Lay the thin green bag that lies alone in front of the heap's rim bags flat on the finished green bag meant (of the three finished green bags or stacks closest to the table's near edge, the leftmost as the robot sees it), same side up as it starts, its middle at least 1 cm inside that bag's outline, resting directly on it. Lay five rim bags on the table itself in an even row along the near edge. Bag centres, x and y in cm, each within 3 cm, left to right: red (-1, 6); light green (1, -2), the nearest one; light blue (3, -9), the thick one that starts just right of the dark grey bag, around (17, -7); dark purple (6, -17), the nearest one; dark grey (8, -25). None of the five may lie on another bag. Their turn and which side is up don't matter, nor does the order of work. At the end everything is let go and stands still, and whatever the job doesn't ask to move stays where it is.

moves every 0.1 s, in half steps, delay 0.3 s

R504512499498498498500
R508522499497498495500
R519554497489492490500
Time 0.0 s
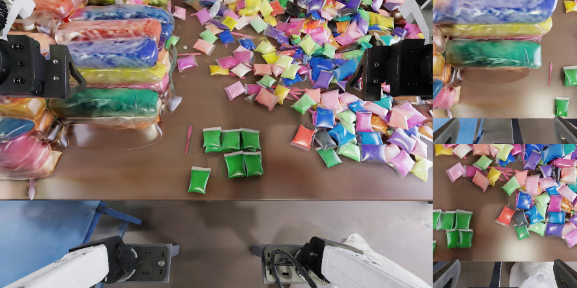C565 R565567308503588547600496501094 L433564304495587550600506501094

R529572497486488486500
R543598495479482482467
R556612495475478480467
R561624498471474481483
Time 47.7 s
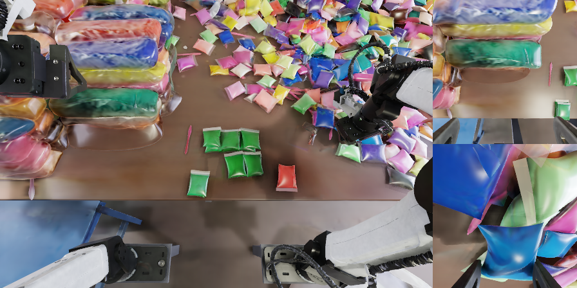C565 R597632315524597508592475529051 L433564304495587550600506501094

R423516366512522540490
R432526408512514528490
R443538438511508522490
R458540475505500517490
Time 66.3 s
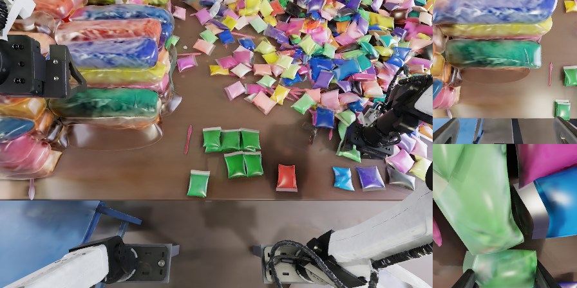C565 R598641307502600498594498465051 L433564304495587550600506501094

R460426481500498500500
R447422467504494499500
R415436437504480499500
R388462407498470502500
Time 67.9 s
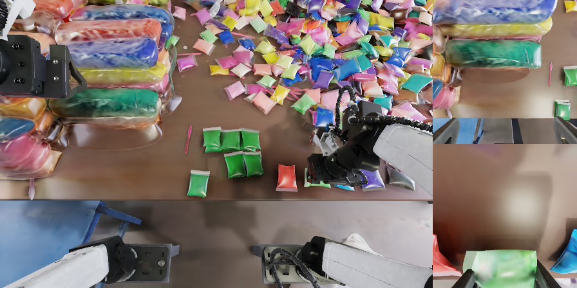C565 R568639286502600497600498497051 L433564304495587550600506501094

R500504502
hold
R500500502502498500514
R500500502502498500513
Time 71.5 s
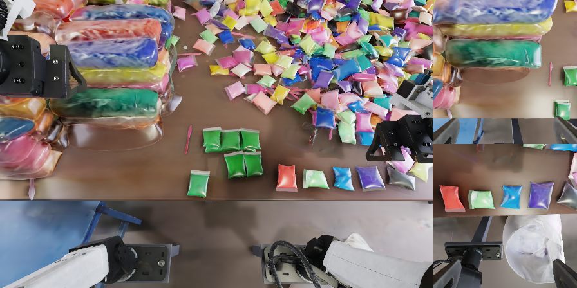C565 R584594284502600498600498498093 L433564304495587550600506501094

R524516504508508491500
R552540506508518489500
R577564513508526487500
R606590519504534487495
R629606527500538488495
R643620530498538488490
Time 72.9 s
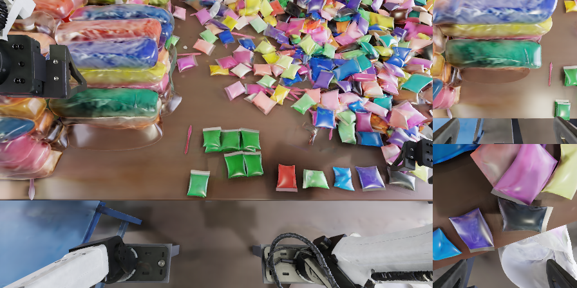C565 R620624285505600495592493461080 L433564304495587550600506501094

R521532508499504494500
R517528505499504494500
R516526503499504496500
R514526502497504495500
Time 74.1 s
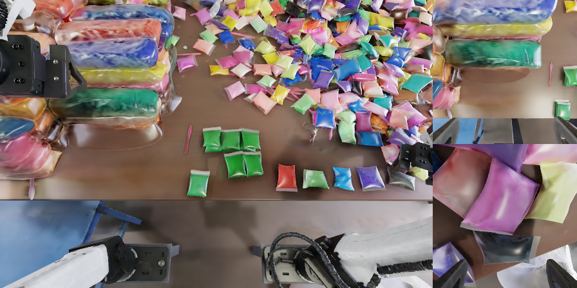C565 R627632287510599495590489458080 L433564304495587550600506501094

R496500499
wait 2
R498508498
R500516498
R500524498
R504528501
R506526503
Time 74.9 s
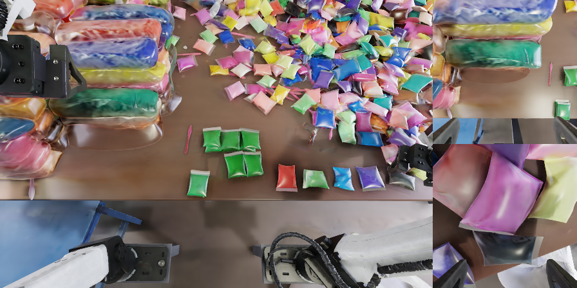C565 R626634286509599494590489458080 L433564304495587550600506501094

R510522504
R510516504
R510510504
R508504503
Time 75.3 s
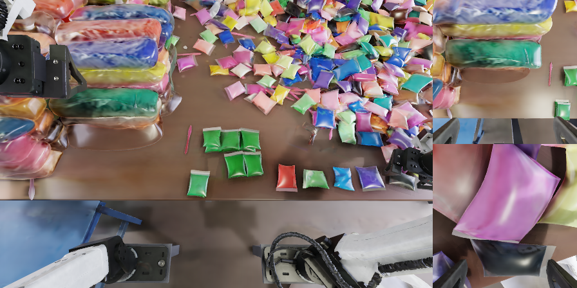C565 R625638286508599493590490458080 L433564304495587550600506501094

R508502501
R506500501
R504502501
R504502501
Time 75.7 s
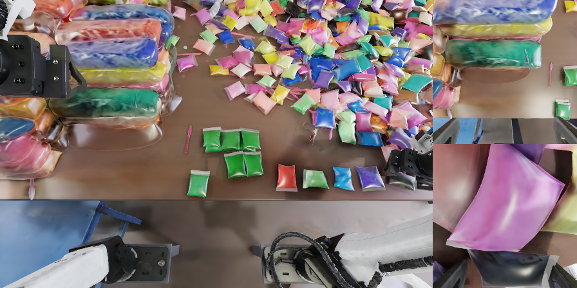C565 R626640286508599493590490458080 L433564304495587550600506501094

hold
R502500498502500500495
R502502498502500500495
R500500498500500500490
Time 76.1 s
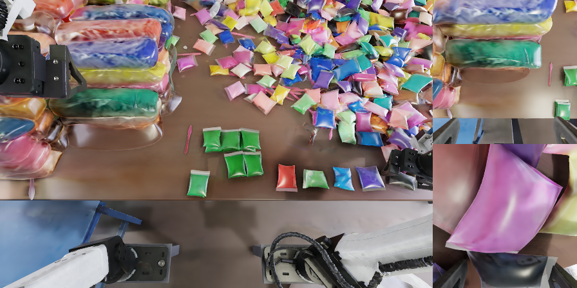C565 R626640286509599494590489458080 L433564304495587550600506501094

R500500502500500500491
R500500502500500500494
hold
hold
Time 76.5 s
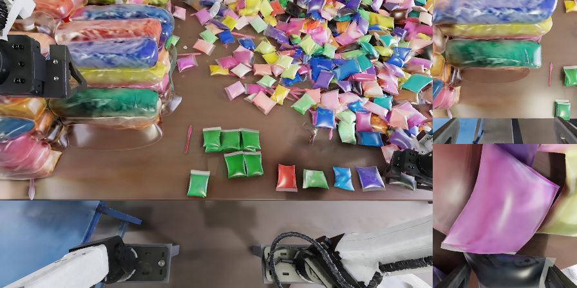C565 R627640286509599494590489457070 L433564304495587550600506501094

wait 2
R500500502500500500495
R500500502500500500495
R500500502500500500490
R500500502500500500490
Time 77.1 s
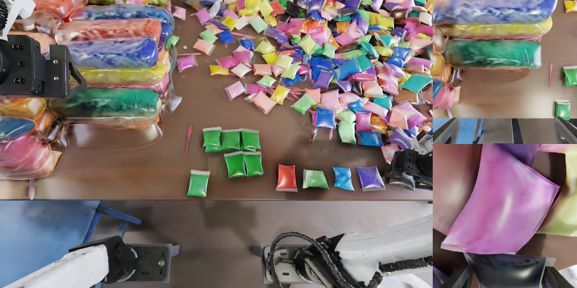C565 R627640286509599494590489457066 L433564304495587550600506501094

R500500500500500500490
R500500500500500500495
R500496500504500499495
R498492500509500495495
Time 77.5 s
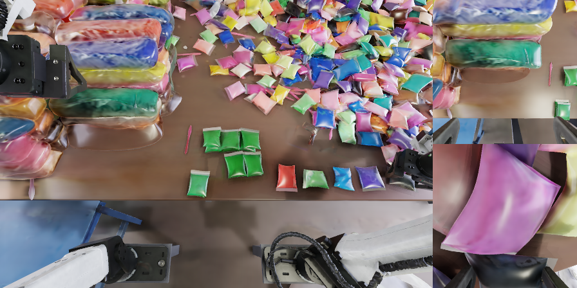C565 R627640286509599494590489457060 L433564304495587550600506501094

R497492495513500494505
R491490490517500493500
R492492487517500493500
R491494482515498496500
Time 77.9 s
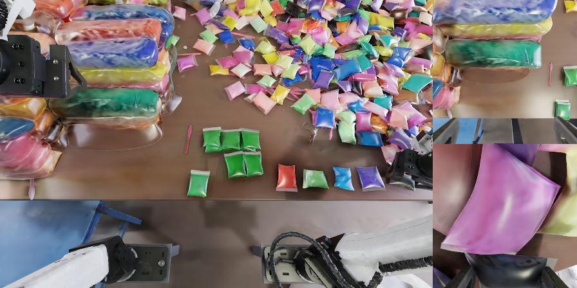C565 R627640286510599495590489457060 L433564304495587550600506501094

R490496486511498498500
R490496488506498499500
R490498488
R490498488
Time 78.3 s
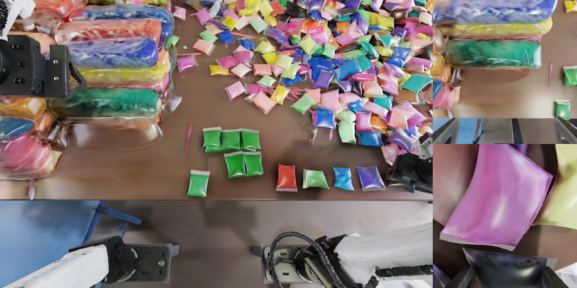C565 R627640285514599502589489455060 L433564304495587550600506501094

R490500488
R490500488
R490500488500498502518
R490500488499498504518
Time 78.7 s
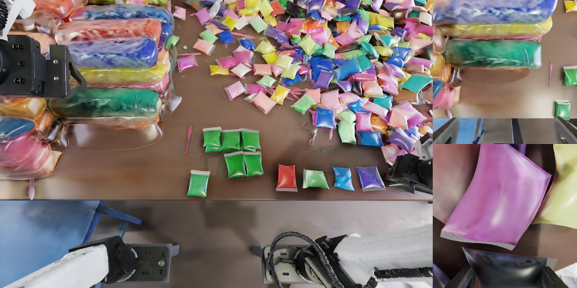C565 R627640285515599504589488455060 L433564304495587550600506501094

R487500490499498504511
R483502491
R483502493499498506500
R483502493499498506500
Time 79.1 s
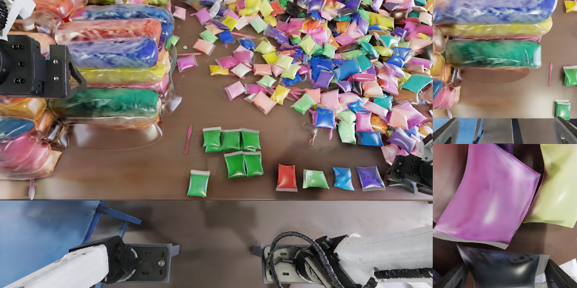C565 R628639284516599504588487455077 L433564304495587550600506501094

R485502493
R487502496
R488502496
R490502496
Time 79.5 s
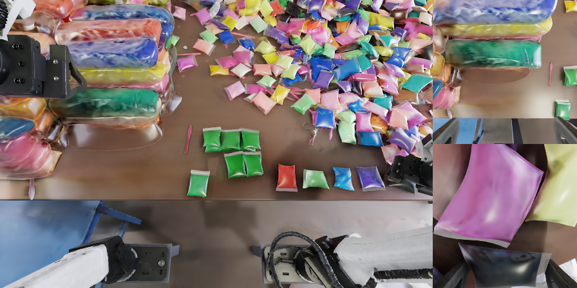C565 R627639284516599504589487456077 L433564304495587550600506501094

R490502496
R490502496
R490502496
R492502497
R496500497
hold
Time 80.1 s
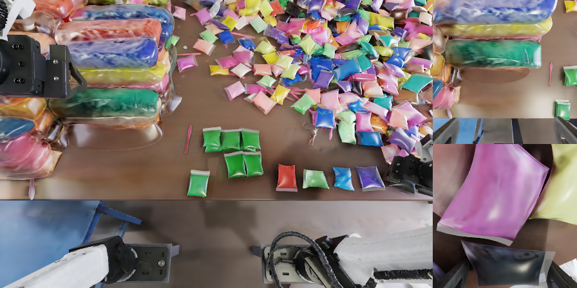C565 R626640284515599504589488456077 L433564304495587550600506501094

hold
hold
hold
R502488500497500504500
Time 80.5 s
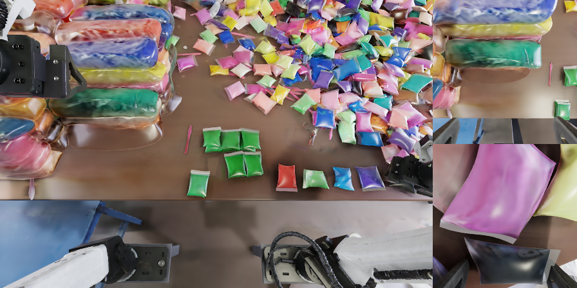C565 R626640284514599504589489456077 L433564304495587550600506501094

R502476500495500505500
R504452501495500505500
R522426512
R531408521505500493500
R527402521506498491500
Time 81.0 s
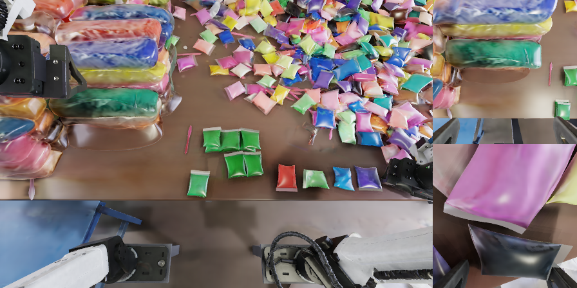C565 R622640281508600500590493457077 L433564304495587550600506501094

R502392523503490496500
R482380525500482500500
R455362529500468502517
R430352531501458504517
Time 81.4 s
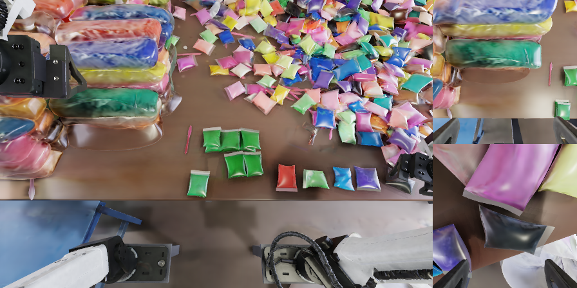C565 R621632281503600497590496457077 L433564304495587550600506501094

R419354527504454503509
R417360523506454501500
R430380517507460495500
R443396517509464493500
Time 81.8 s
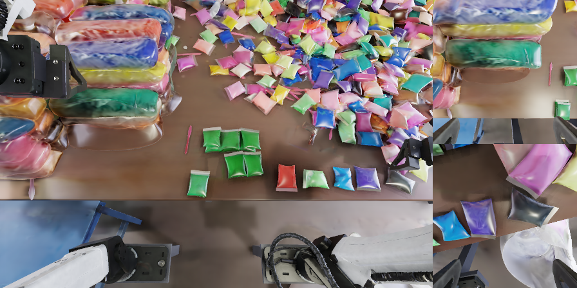C565 R613616284498600494596500471093 L433564304495587550600506501094

R463420514512474490500
R479436515514482488500
R494452513514490488500
R501458516514494490500
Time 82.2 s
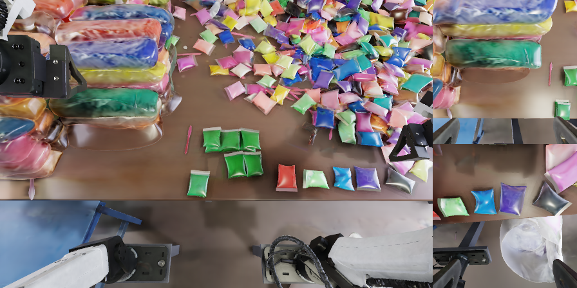C565 R601601286497600492600503491093 L433564304495587550600506501094

R507464517514496490500
R507464519514496488500
R507466517514498488500
R507466517514498488500
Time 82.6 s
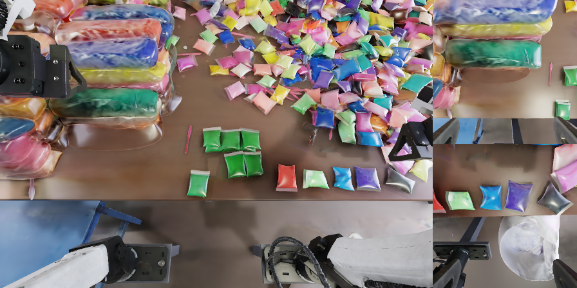C565 R598598285497600493600503496093 L433564304495587550600506501094

R508470515512498490500
R506480511509498493500
R505492509
R503500505
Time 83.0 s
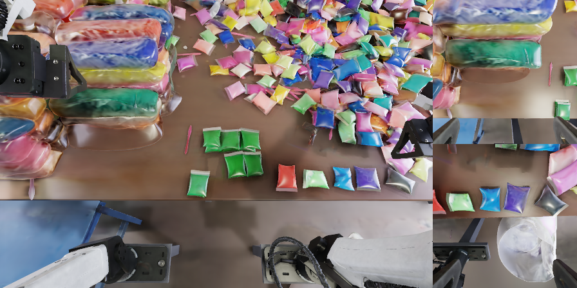C565 R599596286500600496600500497093 L433564304495587550600506501094

R503502505
R503502505
R503502505
R503502505
R503502505
R504502503
R504502503
R504502503
R504502503
R504502503
R504502503
R504502503
R504502503
R504502503
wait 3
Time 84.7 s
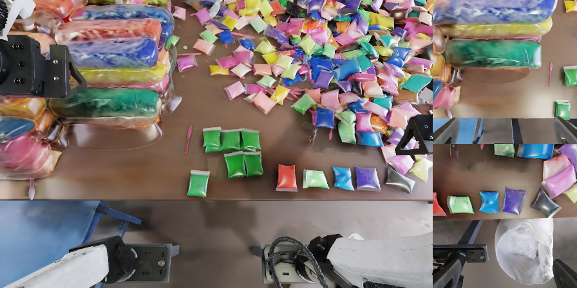C565 R599594287501600499600498498093 L433564304495587550600506501094

hold
hold
hold
hold
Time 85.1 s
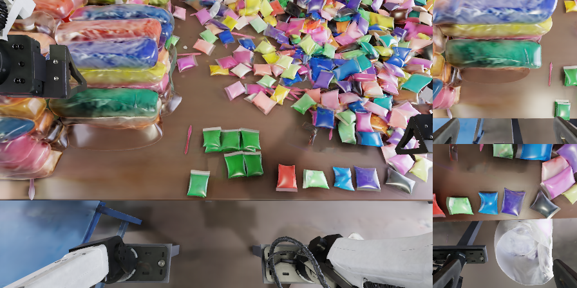C565 R599594288502600499600498498093 L433564304495587550600506501094

done
